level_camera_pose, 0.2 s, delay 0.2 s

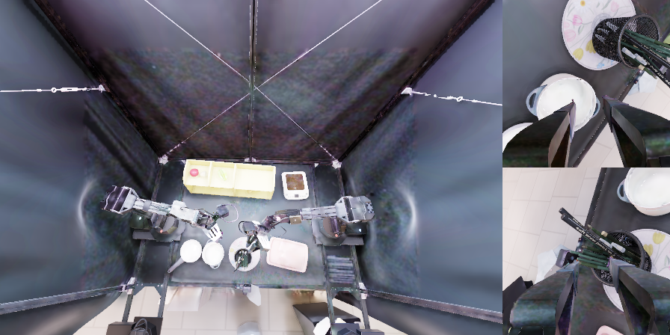R 5 1020 74, -59 61 -53, -29 46 84, 23. L -139 1032 136, 36 92 -18, 60 -38 -71, 23. Camera 1248, 2 90 44, 100 -2 0
R501755268441561447471546584023 L465758284536592482560462429023

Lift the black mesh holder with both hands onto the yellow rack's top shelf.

R503755267439569462502550587024 L475757272544588483576454454024
